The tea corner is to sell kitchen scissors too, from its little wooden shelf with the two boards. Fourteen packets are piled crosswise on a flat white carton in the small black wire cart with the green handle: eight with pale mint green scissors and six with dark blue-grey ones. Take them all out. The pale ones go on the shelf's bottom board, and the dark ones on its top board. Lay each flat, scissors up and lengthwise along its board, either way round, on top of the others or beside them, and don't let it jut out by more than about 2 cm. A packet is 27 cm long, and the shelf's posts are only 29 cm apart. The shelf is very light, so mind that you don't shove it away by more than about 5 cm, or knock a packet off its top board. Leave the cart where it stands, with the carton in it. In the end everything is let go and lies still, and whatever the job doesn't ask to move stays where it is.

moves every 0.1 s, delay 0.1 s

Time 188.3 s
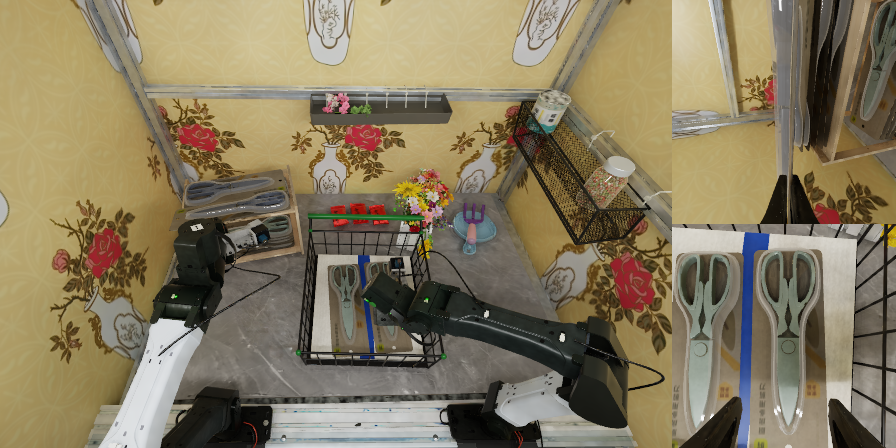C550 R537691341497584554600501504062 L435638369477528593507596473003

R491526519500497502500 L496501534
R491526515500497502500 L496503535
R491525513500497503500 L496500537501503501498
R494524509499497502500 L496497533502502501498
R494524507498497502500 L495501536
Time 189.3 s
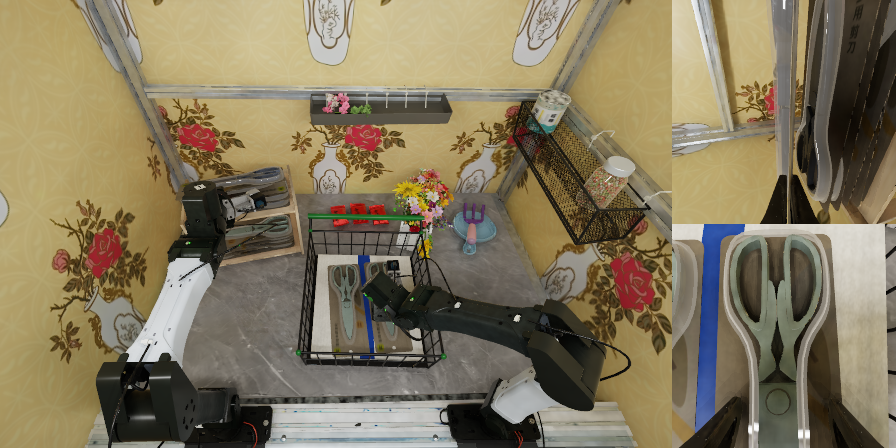C550 R538706349499584555600499503062 L428641395476528593507596473003

R498514497496497500500 L497520518497502501498
R499514496496497499460 L500528505491502500534
R499514495496497499460 L502531500486502498534
R499515493495497499460 L501531501482502497522
R500515493495497499462 L501529502480502496500
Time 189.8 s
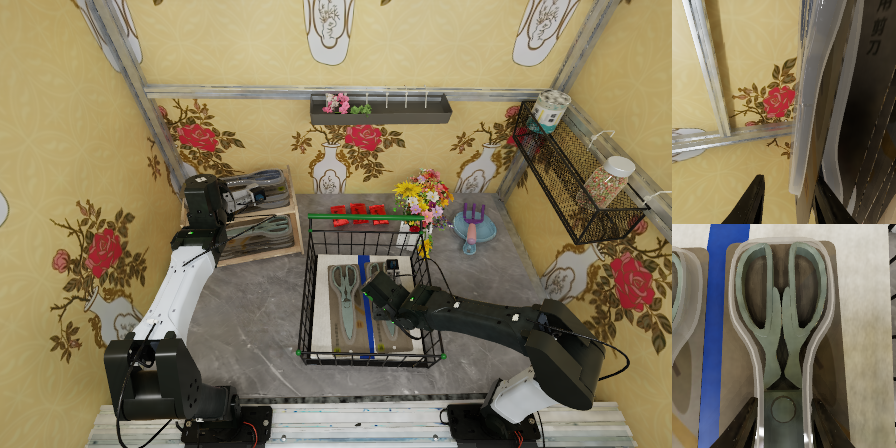C550 R538706349498583555600500503038 L428643398477532592508595469035

R501515492495498498462 L500524504483502497500
R502515492495498497462 L500523503486502497500
R506510490493498495490 L501526495487501498500
R510505487491497494490 L503528487488501498500
R509490488492497494490 L506527478490501499500
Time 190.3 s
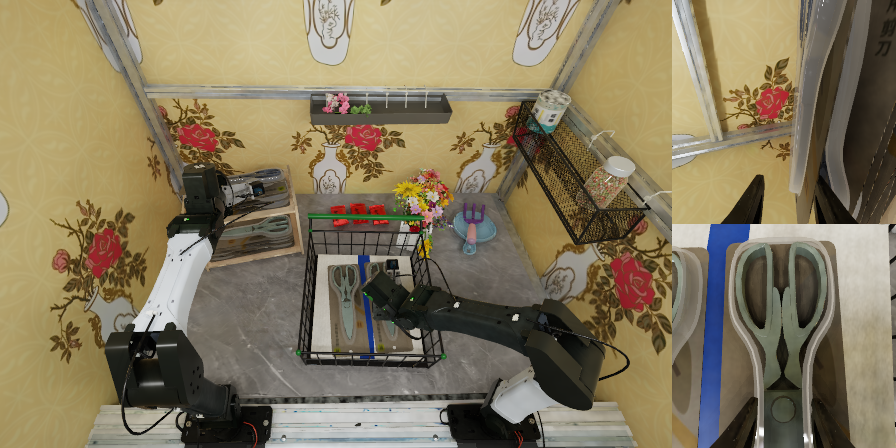C550 R538706349498584555600500503038 L428643399477539589510592462035

R507475490493497495490 L509523469492502499500
R506473490493498495490 L509520470493502499500
R499467494496495498490 L515516474495506500500
R491461500500492502490 L520520480496510501500
R484456504502486503490 L528529477497515501500
